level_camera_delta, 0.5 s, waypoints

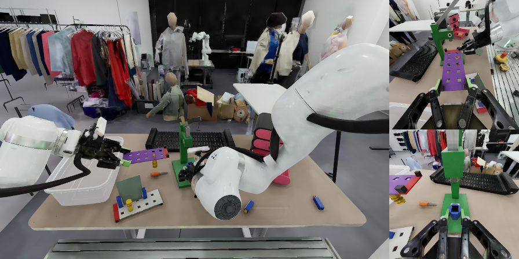R -5 516 559, -27 43 86, 95 0 30, 30. L -240 432 521, 83 49 27, 31 0 -95, 71. Camera 589, 1 50 86, 100 -2 0

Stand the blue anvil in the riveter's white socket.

R495500515500500500471 L500500500500500500460
